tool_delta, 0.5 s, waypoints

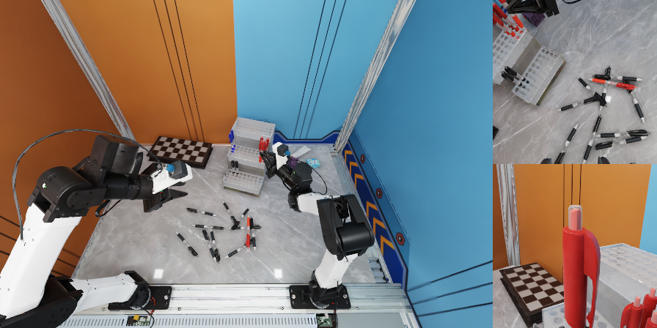R 66 617 575, -68 -14 72, 73 -2 68, 10. L -170 473 314, 63 68 39, 26 29 -92, 28. Camera 878, 0 76 65, 100 0 0

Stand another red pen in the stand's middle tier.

R498524523502506496490 L500500500500500500501
